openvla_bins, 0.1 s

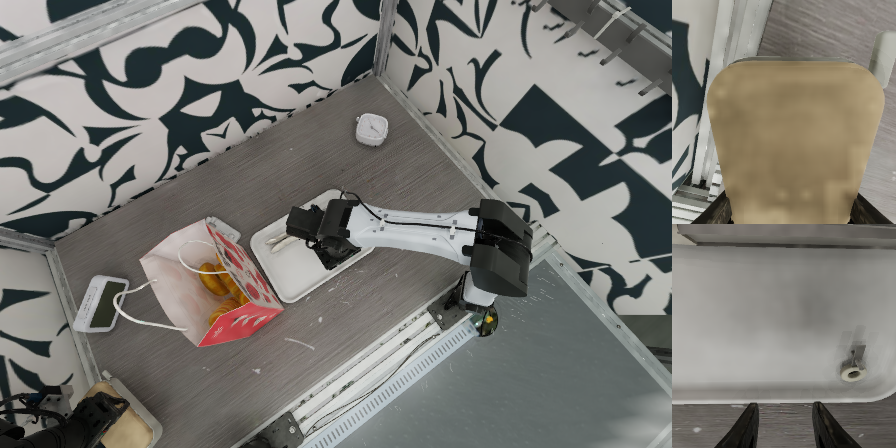R 4 77 702, 0 33 95, 84 -52 18, 41. L -466 404 571, 1 31 95, 58 -77 25, 64. Camera 750, 0 -32 -95

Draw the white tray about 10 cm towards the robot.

128 128 128 128 129 128 118 128 128 128 128 128 128 161
